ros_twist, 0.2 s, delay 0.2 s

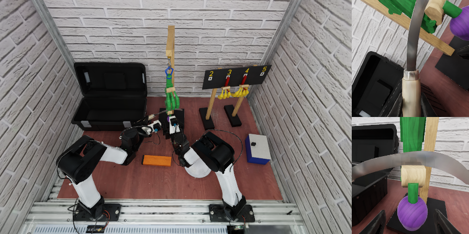R 432 -17 139, 96 29 4, 29 -96 2, 67. L 425 103 167, 96 -28 -6, -19 -49 -85, 22. Camera -140 -39 904, 62 -1 -79, 0 -100 1

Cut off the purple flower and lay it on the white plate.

right_twist: {linear: {x: 0.000, y: 0.000, z: 0.000}, angular: {x: 0.00, y: 0.00, z: 0.00}}
right_gripper: {position: 0.057}
left_twist: {linear: {x: 0.001, y: 0.000, z: 0.002}, angular: {x: 0.00, y: 0.00, z: 0.00}}
left_gripper: {position: 0.000}
